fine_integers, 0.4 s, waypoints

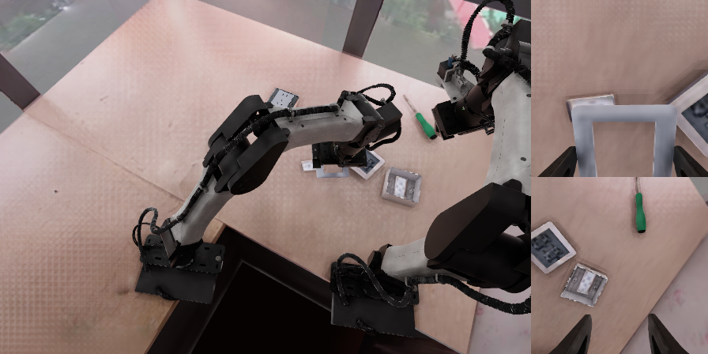R 311 -332 228, 33 -17 -93, 29 -92 28, 51. L 289 -113 63, 23 7 -97, 18 -98 -2, 86. Camera -114 6 733, 44 7 -90, 15 -99 0
31068,-33177,22828,28326,4986,4366,5071,28880,-11270,6290,-30626,-2752,-3646,8558

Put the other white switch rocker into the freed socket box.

31493,-21396,15490,30392,-2489,3522,4988,38989,-3839,9474,-31483,-179,-4091,7036
